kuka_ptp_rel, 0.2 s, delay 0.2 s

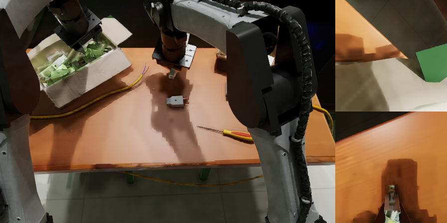R joints 25 135 111 -58 7 46, 452 -42 20, 18 -6 -98, -36 -93 -1, 16. L joints -4 134 119 -63 0 -47, 503 196 66, 20 -2 -98, 67 -72 15, 44. Camera 28 3 564, 46 -3 -89, -4 -100 1

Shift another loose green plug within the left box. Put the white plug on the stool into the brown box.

R: PTP_REL {A1 -0.31, A2 -0.90, A3 3.36, A4 -4.08, A5 -0.04, A6 -0.31}
R: GRIP(0.0)
L: PTP_REL {A1 0.27, A2 -0.42, A3 3.00, A4 -3.47, A5 0.06, A6 0.29}
L: GRIP(0.0)
